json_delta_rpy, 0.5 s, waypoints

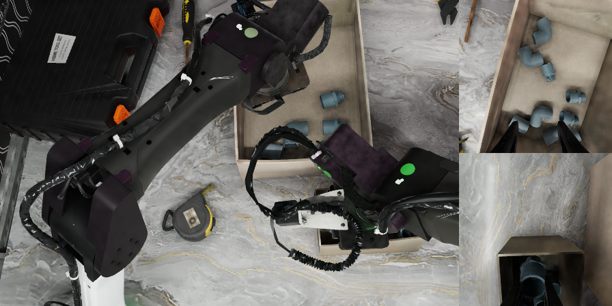R 187 -41 95, 5 29 -95, 99 10 9, 23. L 395 62 145, 38 3 -93, 33 -94 11, 45. Camera -1 -5 868, 35 16 -92, 6 -99 -15

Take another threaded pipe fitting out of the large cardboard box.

{"right": {"position": {"x": 0.7, "y": -0.7, "z": 0.0}, "rotation": {"roll": 0.3, "pitch": -0.4, "yaw": -0.3}, "grip": 0.13}, "left": {"position": {"x": 54.6, "y": -28.6, "z": -64.4}, "rotation": {"roll": 2.0, "pitch": 1.5, "yaw": 17.4}, "grip": 0.47}}
